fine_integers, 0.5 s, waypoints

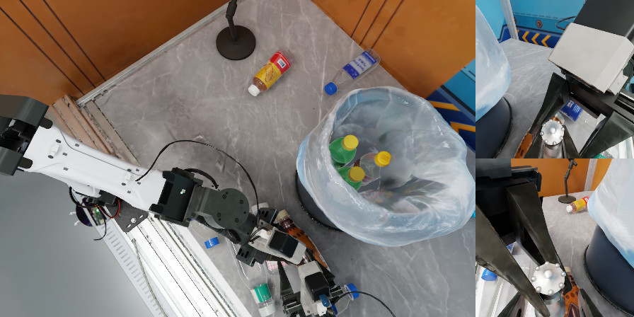R 221 -74 141, 34 89 -31, 93 -36 0, 52. L 220 -69 173, 37 -87 -32, -92 -40 2, 16. Camera 148 -1 747, 18 23 -96, 77 -63 0
22054,-7397,14057,-17376,-11929,-12652,5159,22024,-6881,17270,17823,-11547,12704,1557

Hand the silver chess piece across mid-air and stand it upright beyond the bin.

22071,-7405,14052,-17387,-11926,-12658,2943,22023,-6881,17268,17824,-11548,12704,872
